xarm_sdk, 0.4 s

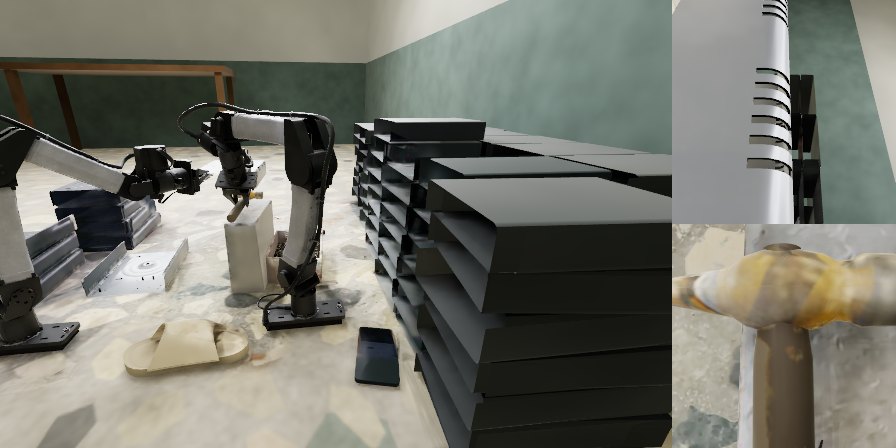R 239 -154 239, 46 -3 -89, -14 -99 -4, 24. L 394 -27 295, 86 -51 -3, 2 -1 100, 3. Camera -682 -289 514, 92 -14 -36, -15 -99 0
right.set_servo_cartesian([239.0, -153.9, 238.5, -177.6, -27.2, -8.9])
right.set_gripper_position(224)
left.set_servo_cartesian([394.1, -27.5, 294.9, 91.6, 0.1, 59.6])
left.set_gripper_position(27)

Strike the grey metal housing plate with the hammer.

right.set_servo_cartesian([236.0, -167.9, 224.9, -181.1, -28.0, -8.9])
right.set_gripper_position(0)
left.set_servo_cartesian([396.9, -17.5, 305.5, 90.1, 0.3, 61.1])
left.set_gripper_position(0)
